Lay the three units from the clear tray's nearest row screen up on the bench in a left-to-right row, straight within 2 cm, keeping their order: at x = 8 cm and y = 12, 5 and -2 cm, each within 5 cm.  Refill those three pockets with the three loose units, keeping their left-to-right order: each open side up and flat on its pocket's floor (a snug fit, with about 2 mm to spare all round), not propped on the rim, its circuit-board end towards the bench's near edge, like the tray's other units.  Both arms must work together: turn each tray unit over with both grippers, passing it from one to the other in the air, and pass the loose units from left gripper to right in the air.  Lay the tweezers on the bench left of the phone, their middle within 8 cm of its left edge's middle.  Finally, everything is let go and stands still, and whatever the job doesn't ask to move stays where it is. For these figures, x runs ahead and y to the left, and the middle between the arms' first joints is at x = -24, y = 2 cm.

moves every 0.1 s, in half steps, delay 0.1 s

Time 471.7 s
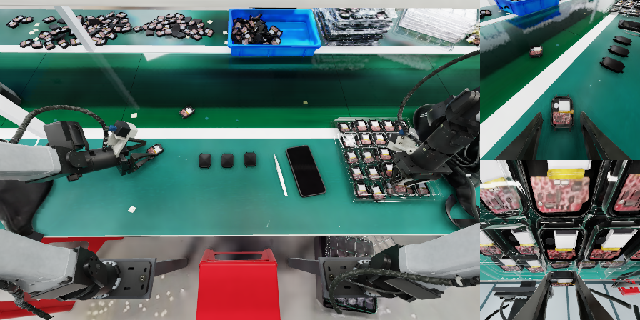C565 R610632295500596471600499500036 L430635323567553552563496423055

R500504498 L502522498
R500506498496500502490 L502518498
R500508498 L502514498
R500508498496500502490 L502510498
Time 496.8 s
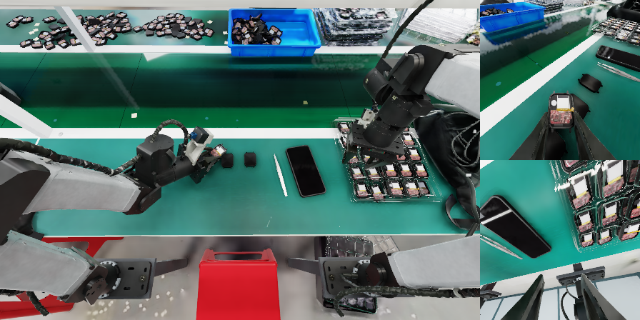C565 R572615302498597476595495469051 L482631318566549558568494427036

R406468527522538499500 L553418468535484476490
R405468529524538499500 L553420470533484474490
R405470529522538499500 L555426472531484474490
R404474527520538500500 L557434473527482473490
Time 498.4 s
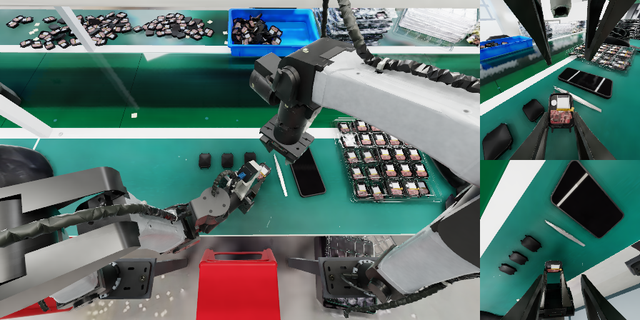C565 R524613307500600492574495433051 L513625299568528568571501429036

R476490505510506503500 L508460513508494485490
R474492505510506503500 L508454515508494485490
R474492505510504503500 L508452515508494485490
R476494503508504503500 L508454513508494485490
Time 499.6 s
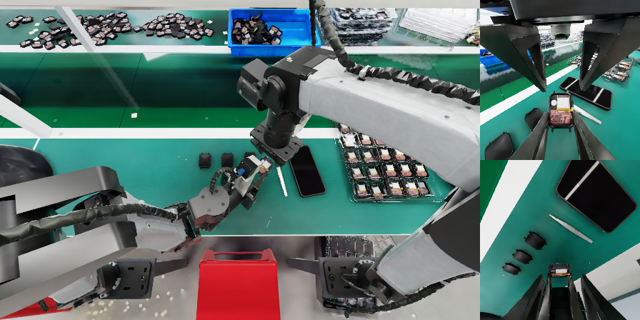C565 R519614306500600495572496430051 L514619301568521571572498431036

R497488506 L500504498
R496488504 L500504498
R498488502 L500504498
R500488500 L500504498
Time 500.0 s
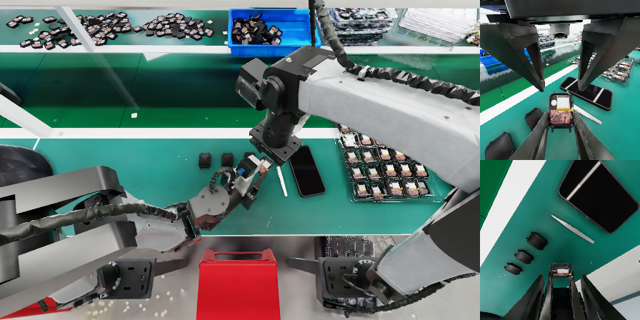C565 R519614307500600497572498430051 L514619301568521571572498431036

R500490500 L500504498
R500494500 L500504498
L500504498
L500504498
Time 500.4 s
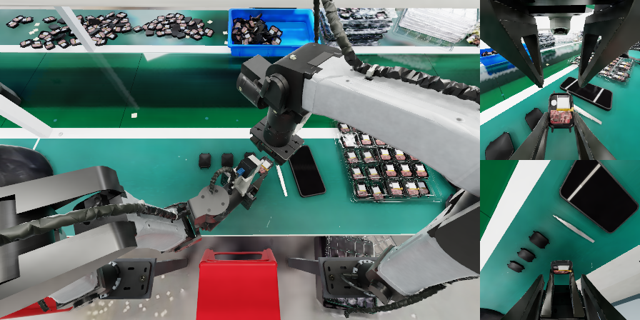C565 R519613307499600498572500430051 L514619301568521571572498431036

L500504498
L500504498
L500504498
L500504498
L500504498
hold
hold
L500504500
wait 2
R498514496498500498500
R495526493
R493534491
R495534491496500496500
R493528493
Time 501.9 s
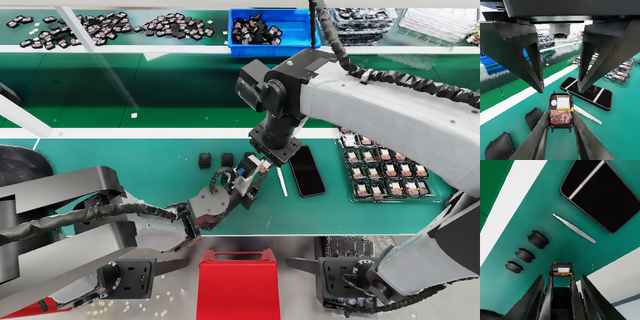C565 R518615306499600498572500431051 L514619301568521571572498431036

R493528495
R495534491
R497534490496502496500
R497532490
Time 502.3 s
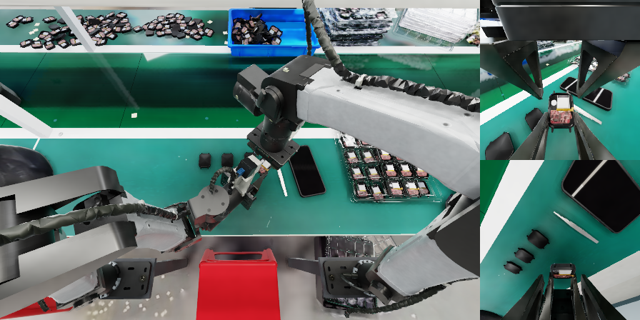C565 R517617306498600499573500431051 L514619301568521571572498431036

R495530493
R497526492
R499522494496502496500
R501520494494502497500
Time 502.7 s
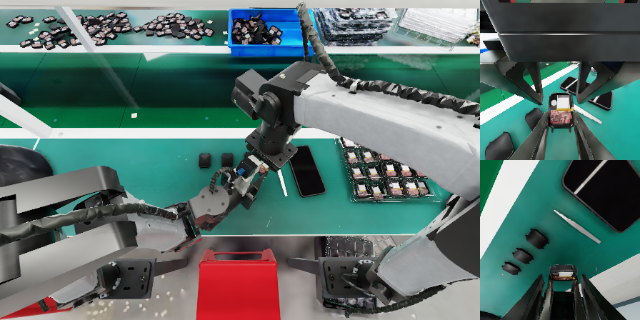C565 R516618305498600499573501431051 L514619301568521571572498431036

R501520494494502497500
R501520494494502497500
R501520494494502497500
R501516494
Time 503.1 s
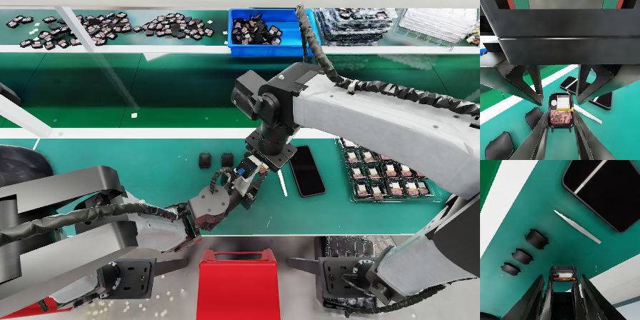C565 R516619305498600498573500431051 L514620301568521571572498431036

R502510496
R500504496
hold
hold
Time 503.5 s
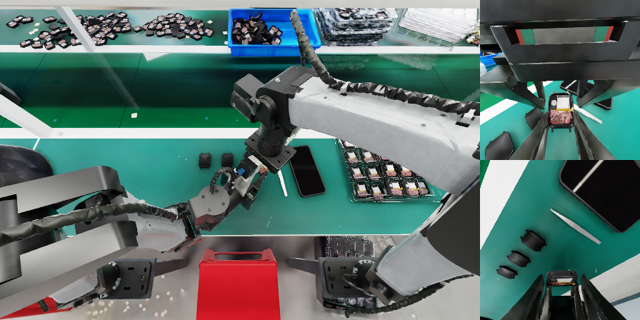C565 R516621305499600496572498431051 L514620301568521571572498431036

hold
hold
R500500500500500500477 L500502500
R500500498500500500477 L500504500
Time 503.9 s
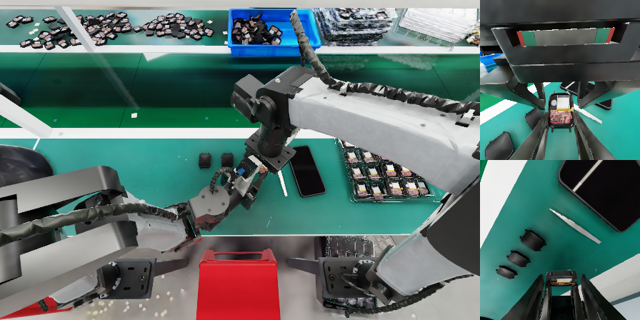C565 R516621304499600496572498431046 L514620301567521571572499431036

R500500498500500500460
R500500498500500500465
R500498498500500500465 L500500500500500500519
R500498498500500500465 L498500500500500500519
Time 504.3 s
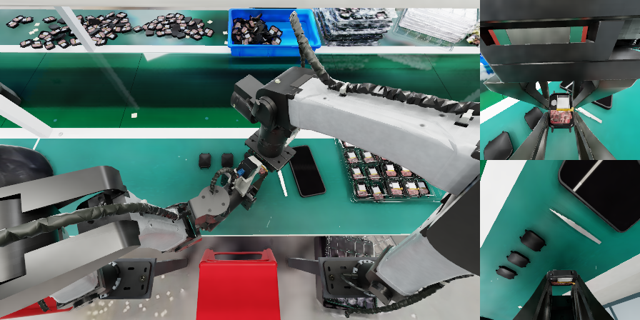C565 R516621304499600496572498430036 L514620301568522570572498431036

L493502495500500500517
L486504487
R507496505 L475508477
R513492511 L462512468
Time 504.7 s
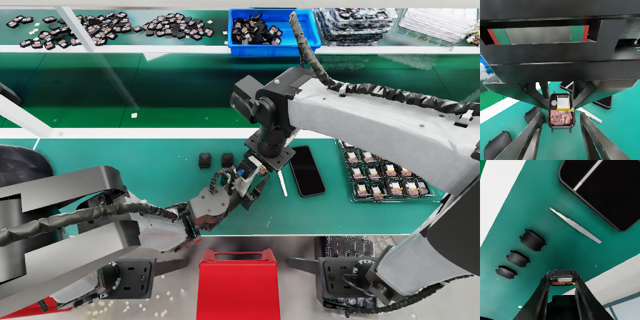C565 R516621304499600496572498430036 L513621301568522570572499431054

R523488522 L453512457
R530482531 L446508452
R551482526500492502490 L433488476496494500500
R567484519500486502490 L424470503490490503500
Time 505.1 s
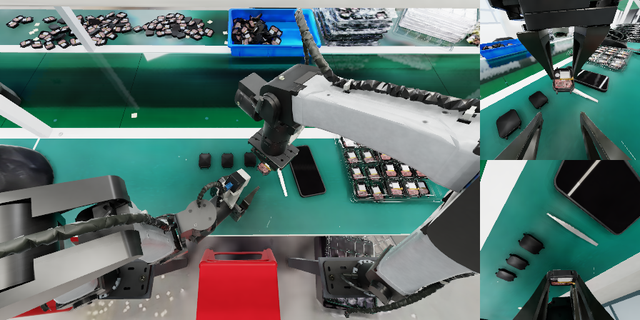C565 R519621306500600495571497430036 L506625294567526569572500430054

R559486507500484502490 L438458517490490503500
R566484500500480504490 L438462519487490506500
R572480500503476508490 L433496510478494517500
R586482496501472508490 L420512507473494525500
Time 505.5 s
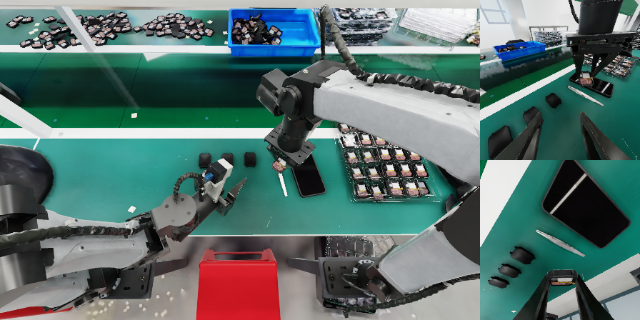C565 R530621306501600492574494433036 L497615298563525574576497435054

R567482502503476508490 L436518501476496523500
R563484505505474507490 L439524495474498523500
R567488502503472506490 L435530495471498526500
R582488499503470506490 L426512504470496524500
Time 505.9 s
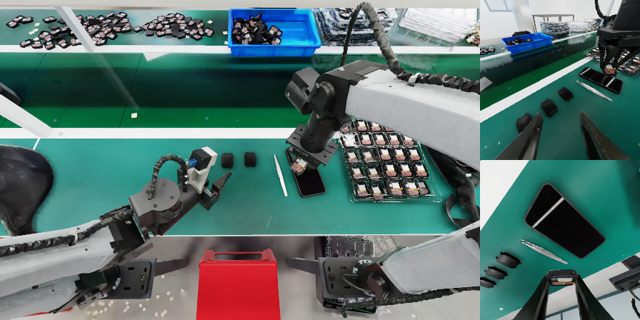C565 R542621305500599490579494439036 L487613300557536574580498439054

R569486504505476506490 L444500502478498517500
R568486500505474506490 L454500499480500516500
R572488500503470506490 L453508495478502519500
R584488496503470506490 L444500500478500519500
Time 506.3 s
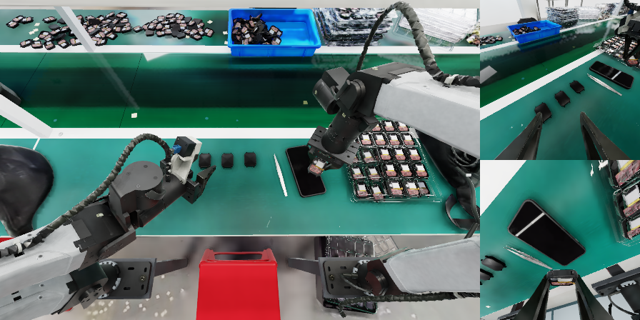C565 R553621305499599489584495446036 L477612303551546573583497444054

R572488498502474504490 L458492501483502514500
R570488496502472504490 L467492496487504512500
R574488496502468504490 L473500491487504512500
R588490492500468504490 L469496495489502511500
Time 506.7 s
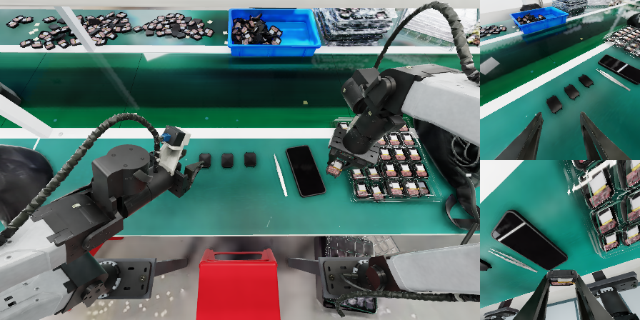C565 R565621304497599487589496454036 L470611305546555570584498446054

R574488494502474502490 L478488499493502507500
R572488492502470502490 L488484497
R576488491502468500490 L497488492
R589490490500468502490 L499488494
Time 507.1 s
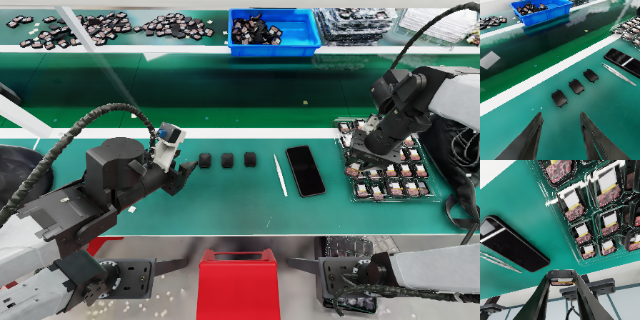C565 R576621304496599486592498462036 L466612305543560567585499447054

R577490491500474500490 L500484496
R576490493500472500490 L502482498
R578490497500468500490 L502484500
R591492500500468500490 L500490502
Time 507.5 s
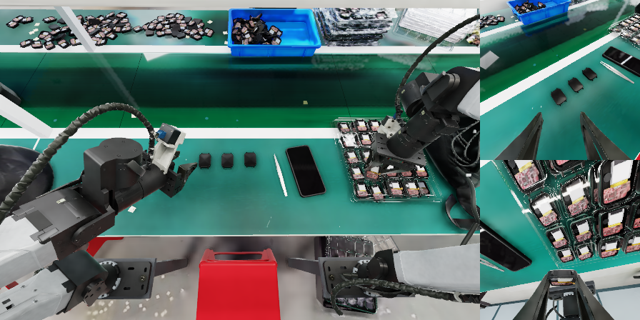C565 R588621301496599484595499470036 L466611304544560567584499446054

R579492503500472500490
R577492501500472500490
R580492499498470500490
R592494497498470500490
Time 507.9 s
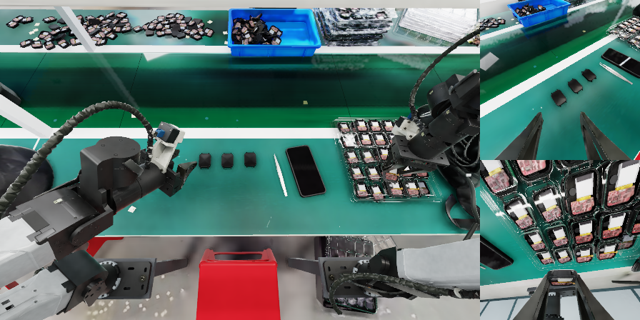C565 R600621301497599483598499479036 L466610304544560567584499446054

R578494497498474500490
R576496495496474500490
R580498493496472500490
R592502491494472503490
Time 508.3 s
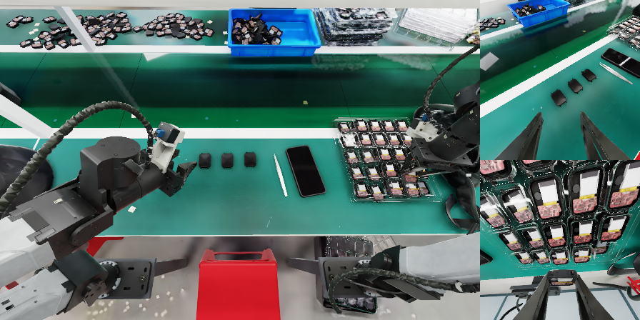C565 R612622300498598481599500488036 L466610304544560567584499445054

R577500491496478500490
R567508488492482501490
R557514485492484501490
R555518486490486501490
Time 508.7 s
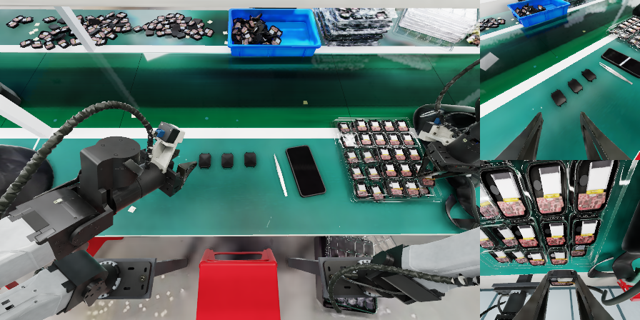C565 R623623298499598478600500494036 L466610304544560567584499445054

R553516484492490499490
R543508491494492497490
R532508496498492496490
R524510501498494496490
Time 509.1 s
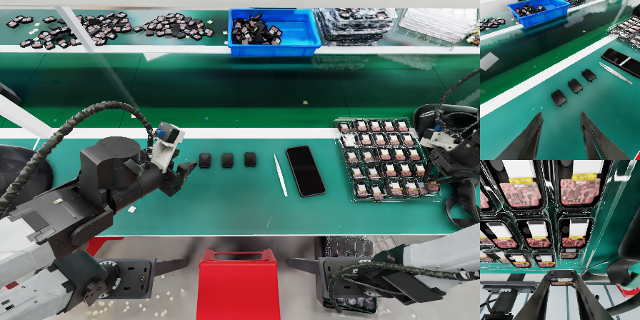C565 R628627295498596473600502497036 L466610304544560567584499445054

R522514499
R520516498
R520518498
R518518496498496498490
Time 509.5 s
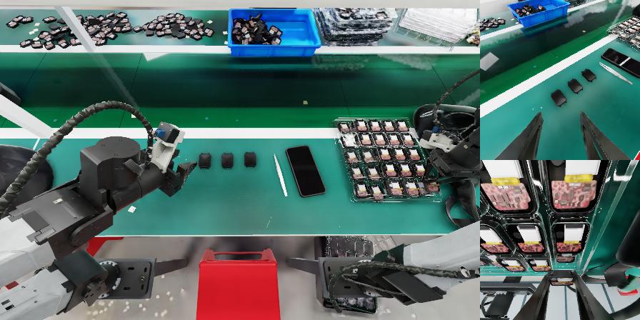C565 R630629296499596472600500499036 L466610304544560567584499445054

R513520494
R511516493
R509510493
R509504493
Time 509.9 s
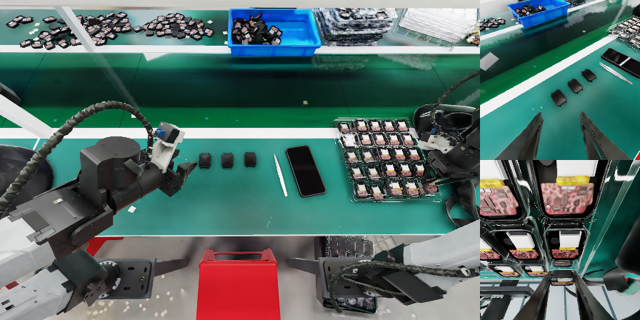C565 R631631296500596471600499499036 L466610304544560567584499445054

R507504493
R507504493
R505504493
R504502496
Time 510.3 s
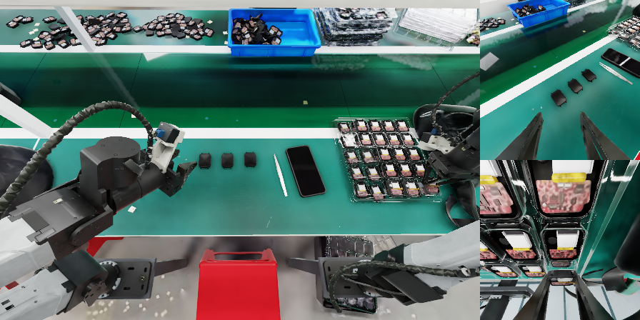C565 R632632295501596471600499500036 L466610304544560567584499445054

hold
hold
hold
R500500500
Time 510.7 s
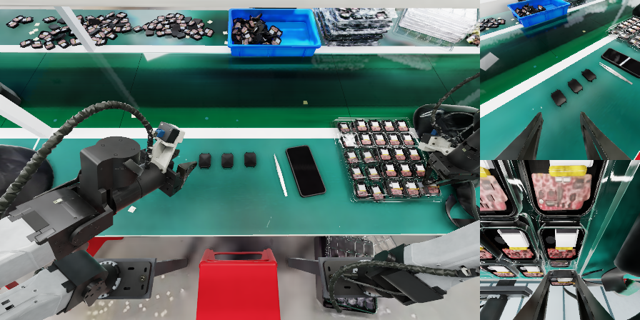C565 R632632295501596471600500501036 L466610304544560567584499445054

R502500502
R500502502
R500504500498502500490
R500506500
R500506500498502502490
R500506500
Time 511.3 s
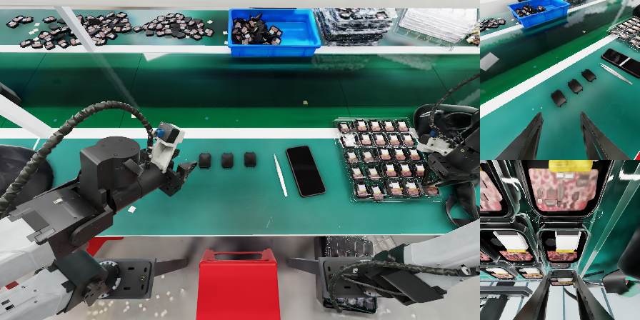C565 R632633295500595470600500501036 L466610304544560567584499445054

R500506500498502502490
R498506502
R498506502498500502490
R500506502
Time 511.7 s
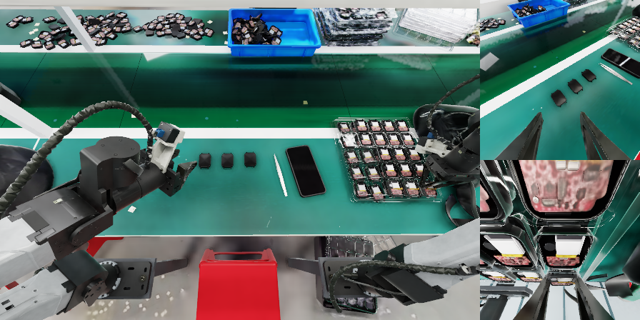C565 R632634294499595468600502501036 L466610304544560567584499445054

R500506502498500502490
R500504502
R500504502
R500504502
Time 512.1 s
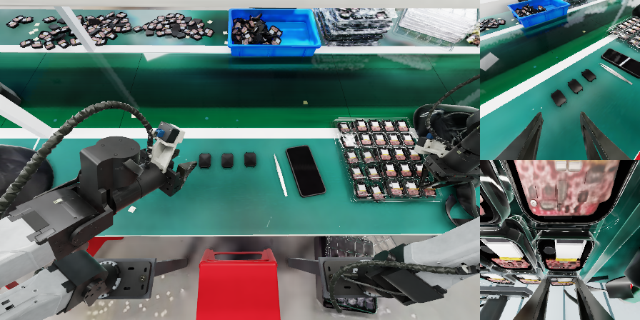C565 R632635294498595468600502501036 L466610304544560567584499445054

R500504502
R500504502
R500504502
R500504502
R500504502
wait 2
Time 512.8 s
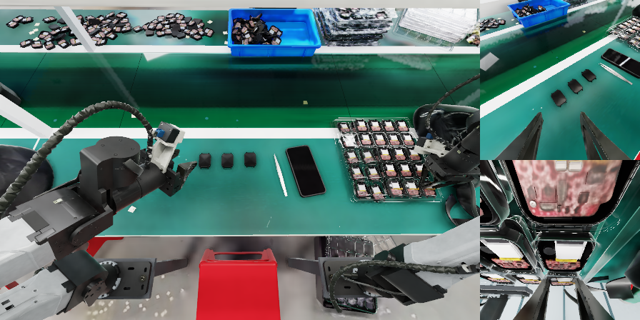C565 R632635294498594467600503501036 L466610304544560567584499445054

R500502502500500500514
R500500500500500500506
R500496500500500500505
R500488502
R498482500
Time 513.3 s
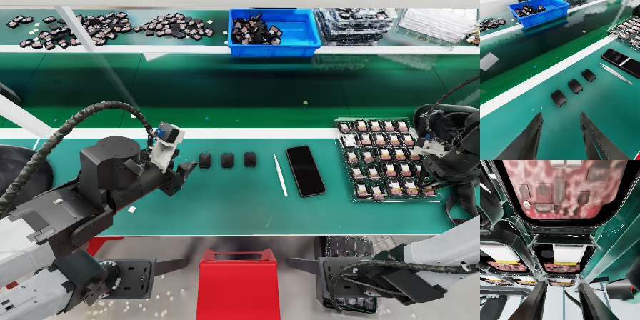C565 R632636294498594466600503501042 L466610304544560567584499445054

R498476500
R498464502
R500454502
R500438504
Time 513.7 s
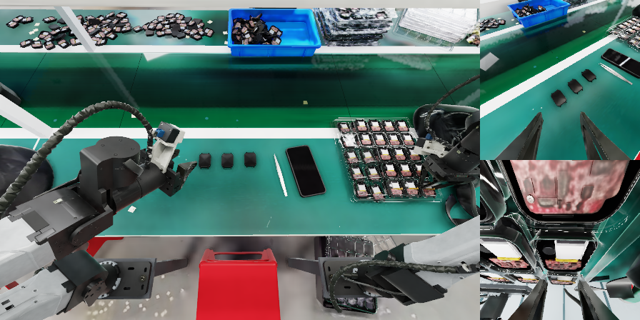C565 R632635294497594466600503501042 L466610304544560567584499445054

R498430500
R487432495510500499500
R475438489520500498500
R464440482530502497500
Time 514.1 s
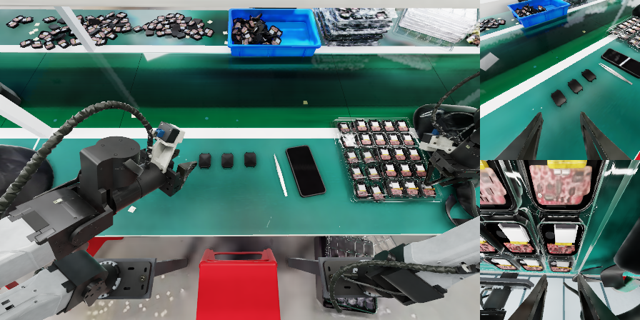C565 R633630294497594466600503501042 L466610304544560567584499445054

R458446481536502496500
R469456493534502496500
R476466503534500496500
R481472508530500497500
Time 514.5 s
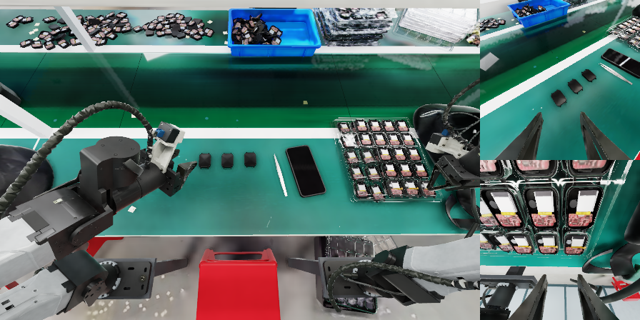C565 R627623290498597477600502500042 L466610304544560567584499445054

R480476504528500497500
R483472506526500495500
R487474508522500495500
R489474507522500495500
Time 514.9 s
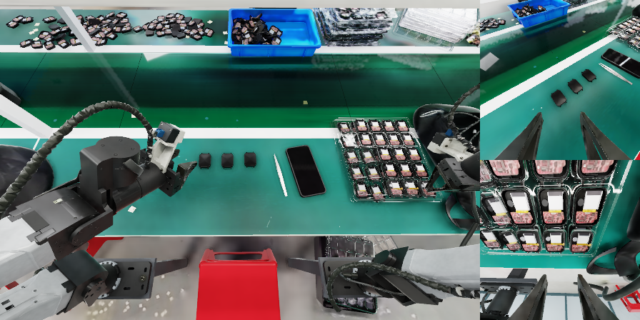C565 R624622289498599485600502500042 L466610304544560567584499445054

R487476506522500497500
R484476502522500497500
R489476505520500496500
R493478509516500496500
